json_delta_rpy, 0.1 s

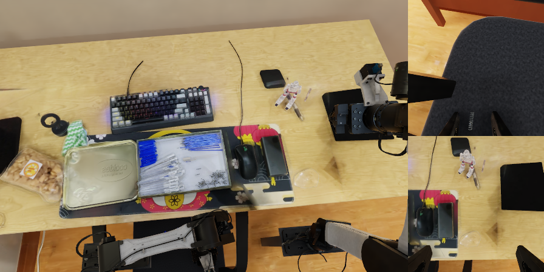R 276 -355 637, 47 -1 -88, 0 -100 1, 95. L -66 25 14, -61 -22 -76, -27 96 -6, 36. Camera 9 28 1214, 39 -2 -92, -7 -100 -1

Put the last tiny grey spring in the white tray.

{"left": {"rotation": {"roll": 0.0, "pitch": 0.0, "yaw": 0.1}}}
